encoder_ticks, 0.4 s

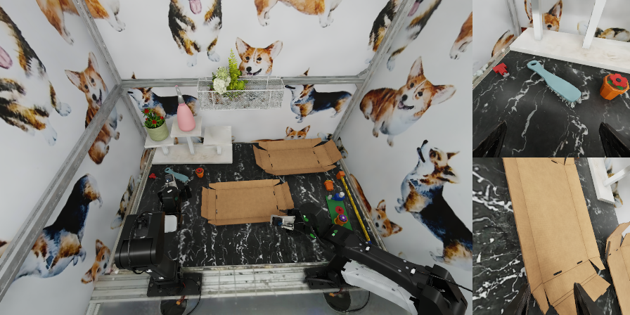R joints 38 49 20 -10 -1 -51, 217 -127 103, 59 50 -63, 78 -18 59, 43. L joints 3 90 23 44 -9 -6, 389 350 90, 90 20 -39, 23 -97 3, 91. Camera -121 78 895, 65 -3 -76, -4 -100 0
2479,2607,2278,1938,2033,1469,43,2085,3077,2307,2548,1949,1981,91

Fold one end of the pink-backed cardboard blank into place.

2555,2729,2274,1989,2070,1399,42,2085,3077,2307,2548,1949,1981,91
